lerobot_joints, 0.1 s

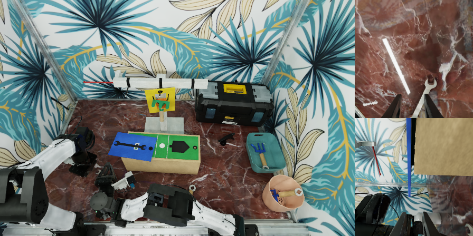R joints 83 142 88 58 75 83, 232 209 133, 99 13 0, 0 -4 -100, 24. L joints 0 86 53 -59 -7 -71, 236 321 66, -4 12 -99, 94 -32 -8, 33. Camera -108 -64 896, 62 -2 -78, 0 -100 2
{"right_j1.pos": 82.6, "right_j2.pos": 142.1, "right_j3.pos": 88.0, "right_j4.pos": 58.0, "right_j5.pos": 74.8, "right_j6.pos": 83.5, "right_grip.pos": 25, "left_j1.pos": -0.1, "left_j2.pos": 86.3, "left_j3.pos": 53.5, "left_j4.pos": -58.6, "left_j5.pos": -6.6, "left_j6.pos": -71.5, "left_grip.pos": 35}

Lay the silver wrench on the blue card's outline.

{"right_j1.pos": 79.7, "right_j2.pos": 142.1, "right_j3.pos": 90.2, "right_j4.pos": 57.5, "right_j5.pos": 76.4, "right_j6.pos": 84.5, "right_grip.pos": 25, "left_j1.pos": -0.1, "left_j2.pos": 86.3, "left_j3.pos": 53.5, "left_j4.pos": -58.6, "left_j5.pos": -6.6, "left_j6.pos": -71.5, "left_grip.pos": 35}
